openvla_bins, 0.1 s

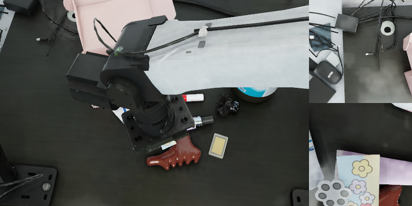R 19 61 546, 17 41 90, 92 -38 0, 26. L -297 -235 415, 5 0 100, 100 7 -5, 92. Camera 556, 0 -46 -89

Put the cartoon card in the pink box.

126 121 122 125 122 116 0 128 128 128 128 128 128 255
